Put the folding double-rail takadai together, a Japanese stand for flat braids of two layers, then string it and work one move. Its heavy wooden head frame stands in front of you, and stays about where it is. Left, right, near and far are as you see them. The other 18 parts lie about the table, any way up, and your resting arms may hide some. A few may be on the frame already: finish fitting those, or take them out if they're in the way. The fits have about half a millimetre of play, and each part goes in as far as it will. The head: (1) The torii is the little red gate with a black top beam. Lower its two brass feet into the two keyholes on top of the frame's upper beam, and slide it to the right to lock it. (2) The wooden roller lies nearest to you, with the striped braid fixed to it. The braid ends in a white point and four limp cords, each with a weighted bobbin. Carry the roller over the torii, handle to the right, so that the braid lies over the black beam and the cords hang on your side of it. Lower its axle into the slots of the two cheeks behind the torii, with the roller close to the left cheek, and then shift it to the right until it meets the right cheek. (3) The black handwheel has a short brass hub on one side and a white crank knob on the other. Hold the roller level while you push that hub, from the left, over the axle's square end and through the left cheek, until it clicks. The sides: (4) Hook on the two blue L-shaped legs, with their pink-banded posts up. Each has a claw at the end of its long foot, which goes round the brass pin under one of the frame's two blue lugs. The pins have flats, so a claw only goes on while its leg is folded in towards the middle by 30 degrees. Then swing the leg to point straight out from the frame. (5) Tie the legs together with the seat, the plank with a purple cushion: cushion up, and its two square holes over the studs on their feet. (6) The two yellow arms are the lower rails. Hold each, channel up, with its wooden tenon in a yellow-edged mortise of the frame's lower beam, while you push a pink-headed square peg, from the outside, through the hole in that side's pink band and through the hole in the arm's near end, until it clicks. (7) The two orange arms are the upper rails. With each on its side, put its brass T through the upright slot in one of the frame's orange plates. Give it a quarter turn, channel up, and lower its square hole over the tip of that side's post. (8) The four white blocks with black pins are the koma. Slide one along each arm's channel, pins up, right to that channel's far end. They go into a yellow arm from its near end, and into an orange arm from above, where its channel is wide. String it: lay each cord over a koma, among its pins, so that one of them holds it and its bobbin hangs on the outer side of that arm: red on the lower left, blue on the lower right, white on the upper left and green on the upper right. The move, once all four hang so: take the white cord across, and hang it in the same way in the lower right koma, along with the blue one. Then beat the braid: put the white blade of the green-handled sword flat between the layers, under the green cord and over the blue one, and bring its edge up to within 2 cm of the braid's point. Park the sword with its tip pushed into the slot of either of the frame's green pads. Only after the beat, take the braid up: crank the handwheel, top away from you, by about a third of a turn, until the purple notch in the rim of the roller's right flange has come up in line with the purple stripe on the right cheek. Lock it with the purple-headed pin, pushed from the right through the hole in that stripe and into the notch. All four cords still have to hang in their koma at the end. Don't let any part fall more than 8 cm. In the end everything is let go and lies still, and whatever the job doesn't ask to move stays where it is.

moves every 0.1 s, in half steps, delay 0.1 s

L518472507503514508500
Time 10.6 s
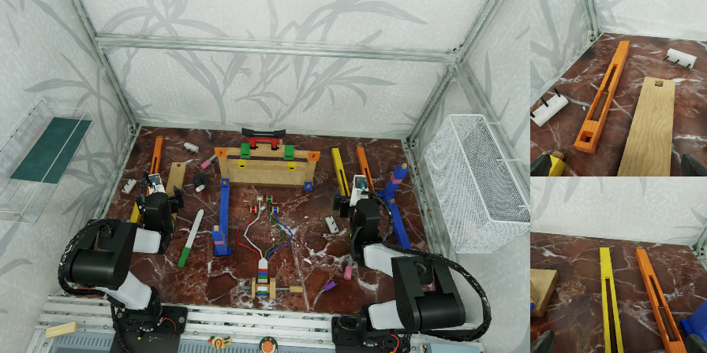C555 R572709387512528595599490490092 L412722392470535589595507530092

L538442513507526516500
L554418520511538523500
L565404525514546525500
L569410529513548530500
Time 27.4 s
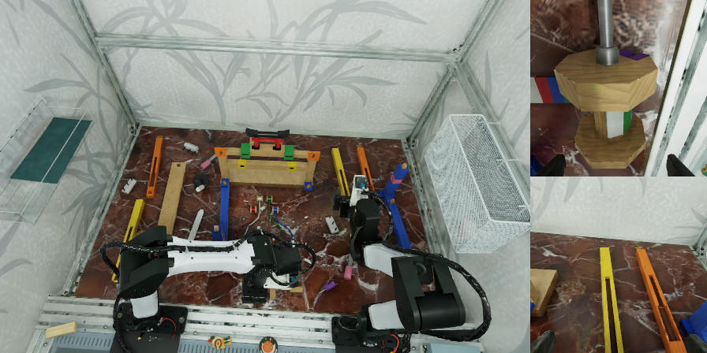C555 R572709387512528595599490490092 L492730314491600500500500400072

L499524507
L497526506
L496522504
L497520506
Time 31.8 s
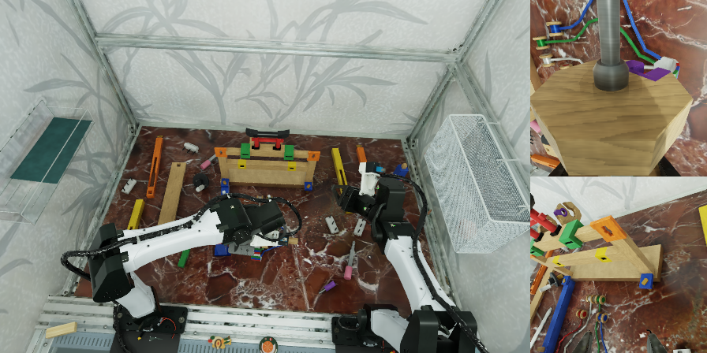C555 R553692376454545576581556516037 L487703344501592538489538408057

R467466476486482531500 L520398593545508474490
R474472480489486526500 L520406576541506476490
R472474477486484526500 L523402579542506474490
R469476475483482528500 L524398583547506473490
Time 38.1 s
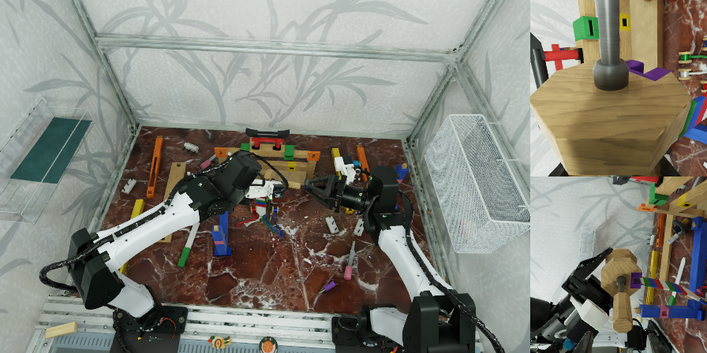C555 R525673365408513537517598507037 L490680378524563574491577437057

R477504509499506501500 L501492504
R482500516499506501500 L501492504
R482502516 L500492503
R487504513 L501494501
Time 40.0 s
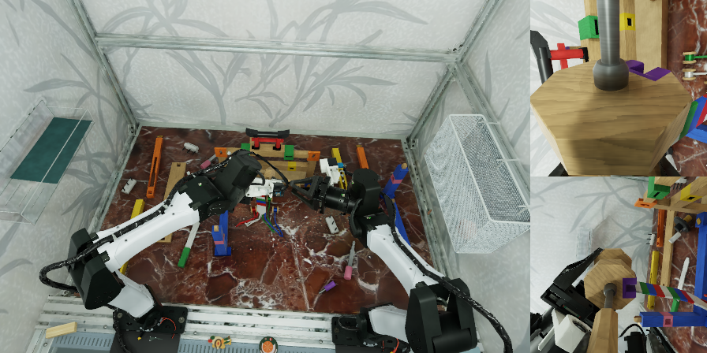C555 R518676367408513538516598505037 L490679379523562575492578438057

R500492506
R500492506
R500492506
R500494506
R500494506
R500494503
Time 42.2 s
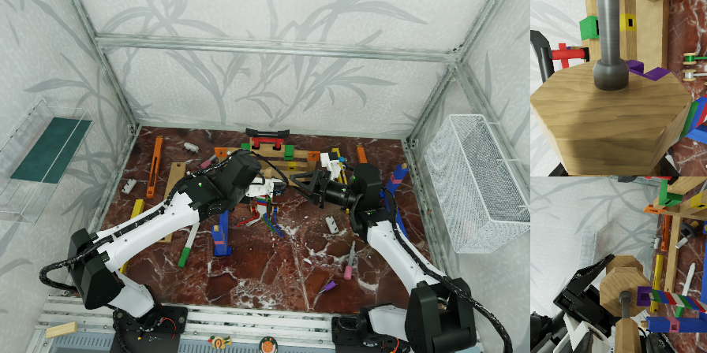C555 R518671369409512539516598508037 L490679379524561575493578438057

R503516497
R503512497
R503510497
R501510496
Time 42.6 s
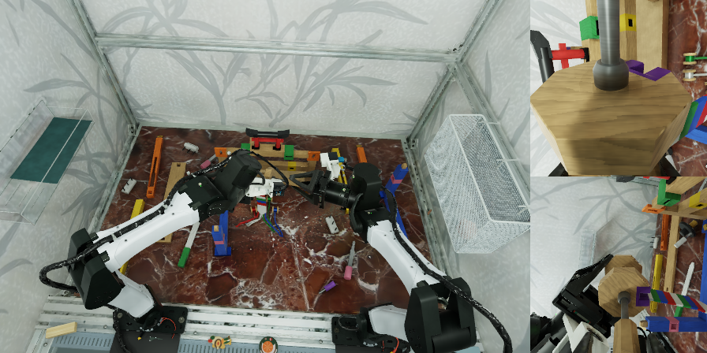C555 R518672369409513539516598507037 L490679379524561575493578438057

R501510496
R501510496
R501508496
R501510496
R501508496
R503508497
R503508497
R503508497
R501508496
R501508496
R500508497
R500508497
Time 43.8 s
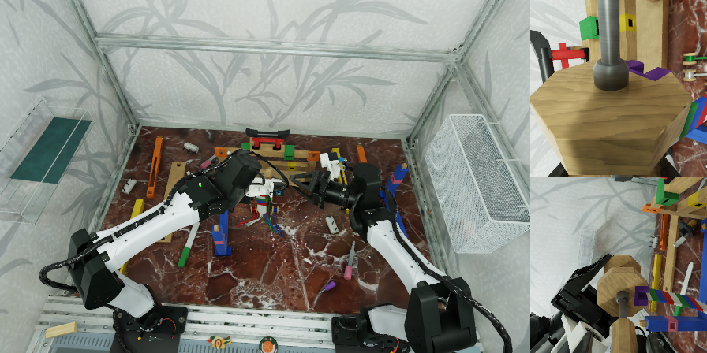C555 R518672369409513539517598507037 L490679379524561575493578438057

R500508497
R500506497
R501506496
R500506497
R500506497
R500506497
R503506497
R503506497
R500506497
R499506496
R499506496
R500506497
R500506497
R500506497
R500506497
R500506497
R500506497499498499463
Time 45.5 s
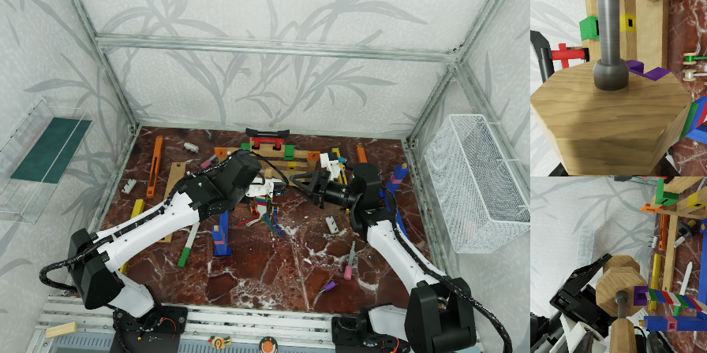C555 R518672368409513538517598507037 L490679379524561575493578438057

R500506497499498499463
R500504497500500500484
R500504497500500500484
R500504497500500500484
R500504497
R500504497
R500504497
R501504499
R501504499
R501504499
R501504499
R501504499
R501502499
R500504497
R500502497
R500504497
R501504499
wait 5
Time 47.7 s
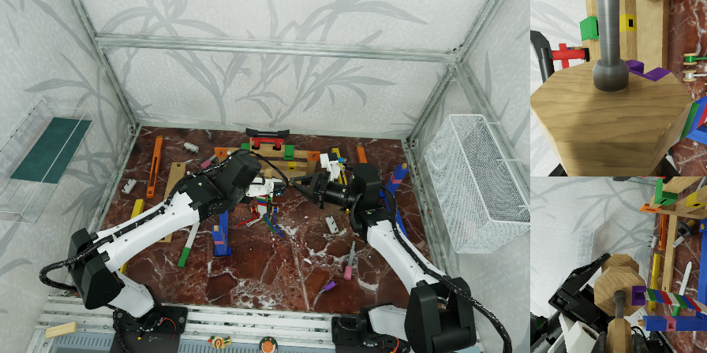C555 R518673368409513538517598507017 L490679379524561575493578438057

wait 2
L497506497499498501490
L494512497496498504490
L492518497494498506490
L490518499494498506490
L492516497496498507516
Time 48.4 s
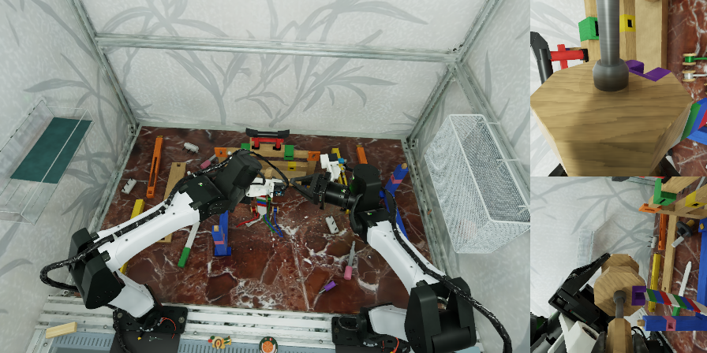C555 R518673368409513539517598506017 L490679379524562575493578438057

L490516496497498506516
L492516497497498506515
R500490500 L492516497496498504500
R499486501 L492516497496496504500
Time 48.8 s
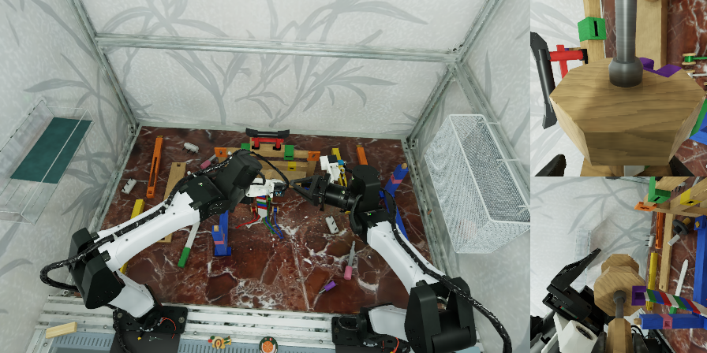C555 R518675368409515538518598505017 L490679379524562575492578438071

R500486503 L492514497496498504500
R500486503 L492516497496498504500
R499486501 L492516497496498504500
R499486501 L492514497496498504500
R500486503 L492516497496498504500
R500486503 L492516497496498504500
R500486503 L492516497496498504500
R500486503 L492516497496498504500
R500486503 L492516497496498504500
R499486501 L492514497496498504500
R499486501 L492514497496498504500
R500486503 L492514497496498504500
R500486503 L492514497496498504500
R499486501 L492514497496498504500
R499486501 L492512497
R500486503 L494510497
R500486503 L499506499
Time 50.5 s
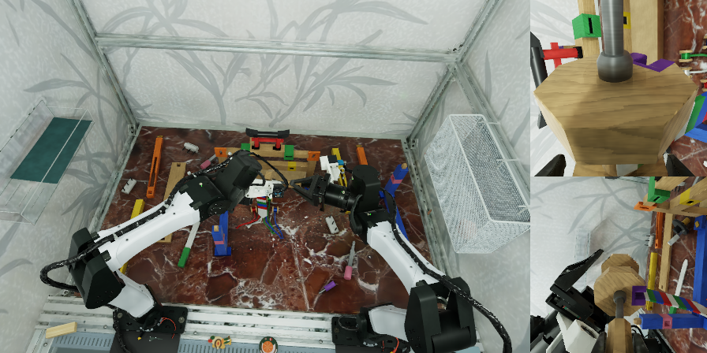C555 R518675368409515538518598505017 L489681378522563574491577437071

R499486501
R499486501
R500486503
R500486503
R499486501
R499486501
R500486503
R500486503
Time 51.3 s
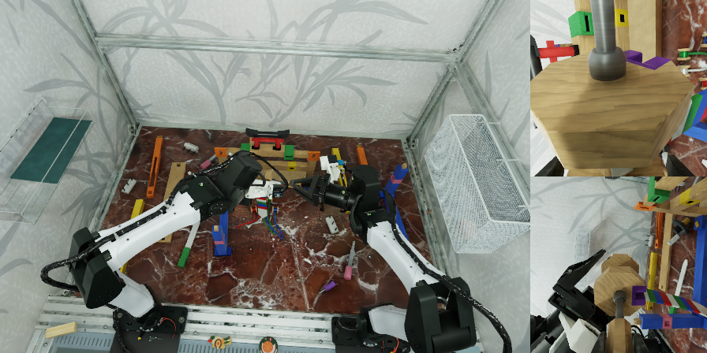C555 R518675368409515538518598505017 L489681378522564574491577437071

R499486501
R499486501 L496476479501500499500
R500486503 L491454460503500497500
R500486503 L490454462
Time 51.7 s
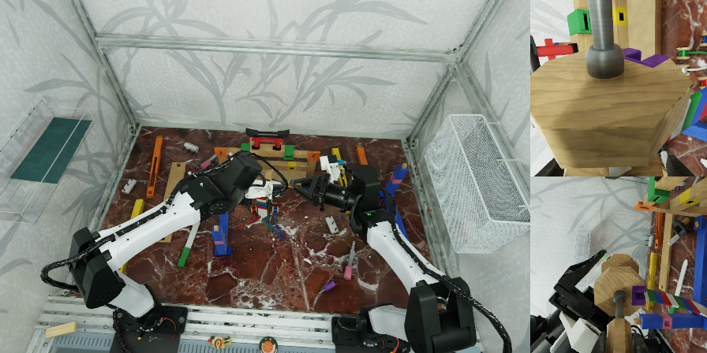C555 R518675368409515538518598505017 L489682377520565573490576436071

R500486503 L477434460506494483500
R500486503 L466424463504488473500
R504468527506492506490 L455436478503480463500
R509452551507484510490 L450456490500476460500
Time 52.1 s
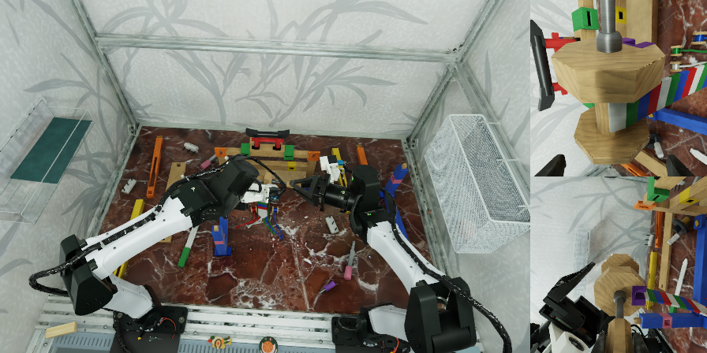C555 R518674368409515538518598505017 L485675371522562575499577436071

R506452551509482511490 L462478499498480467500
R504454552509476511490 L466496506496480467500
R502452547509470514490 L470498507496480462500
R500450540510472513490 L477490506497484463500
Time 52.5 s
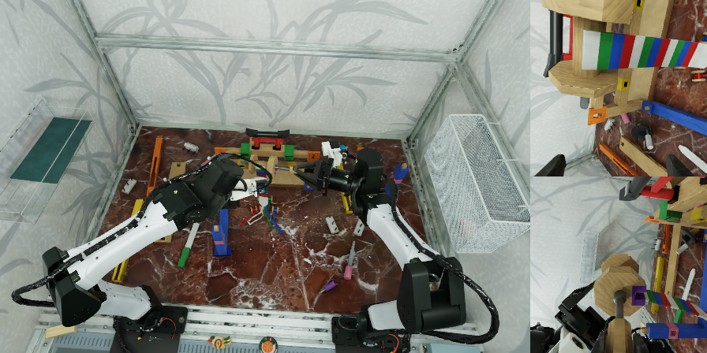C555 R520668379406510531513599508017 L477676372520563575516574434071

R506448542511472514490 L476482507500480458500
R507448544510468516490 L476480507503478452500
R503456534509474511490 L483484506503484460500
R504468538506478508490 L480488506503482458500
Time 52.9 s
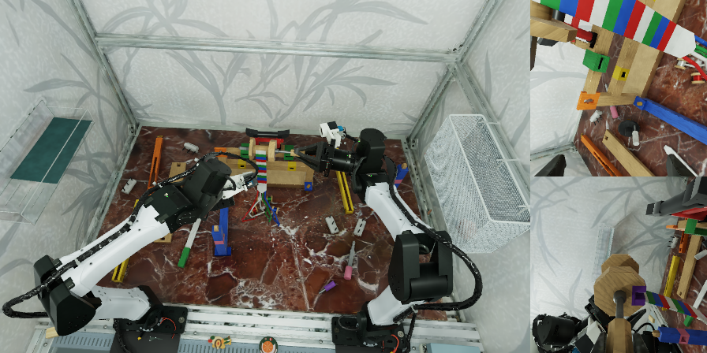C555 R521661389402502522506599515017 L471678373519562576535568436071

R504474538504480507490 L483486509501480453500
R503480559503484506490 L473496507501476448500
R506496574500490503490 L472494509501474445500
R507506575496494501490 L473496507503472443500
